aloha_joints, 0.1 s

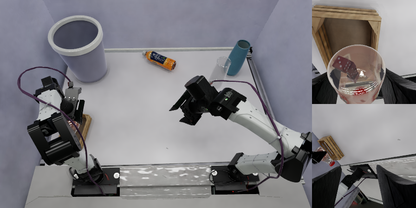R joints 47 72 72 -55 1 86, 199 -47 230, 40 38 -83, -51 -66 -55, 59. L joints 27 89 63 -57 9 33, 238 420 95, 18 -8 -98, -13 -99 6, 60. Camera -171 49 956, 50 -1 -87, -2 -100 0
[0.465, 1.554, 1.102, -0.992, 0.151, 0.581, 0.69, 0.821, 1.261, 1.263, -0.966, 0.022, 1.499, 0.69]

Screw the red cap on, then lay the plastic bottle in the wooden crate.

[0.460, 1.565, 1.095, -0.910, 0.137, 0.589, 0.65, 0.821, 1.262, 1.263, -0.966, 0.022, 1.499, 0.70]
